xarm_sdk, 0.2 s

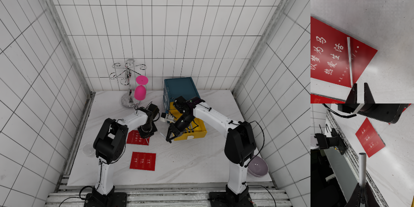R 254 -5 171, -39 59 -71, 49 -52 -70, 9. L 342 102 41, 5 -6 -100, 39 -92 8, 9. Camera -125 73 906, 64 -1 -77, -1 -100 1
right.set_servo_cartesian([253.6, -5.1, 170.8, -135.1, -4.9, 38.2])
right.set_gripper_position(79)
left.set_servo_cartesian([341.6, 101.7, 41.0, 175.4, -1.4, 23.2])
left.set_gripper_position(83)

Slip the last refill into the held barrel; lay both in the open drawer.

right.set_servo_cartesian([253.5, -5.1, 170.7, -135.1, -4.9, 38.1])
right.set_gripper_position(0)
left.set_servo_cartesian([334.9, 114.2, 26.5, 179.3, -0.3, 22.0])
left.set_gripper_position(81)
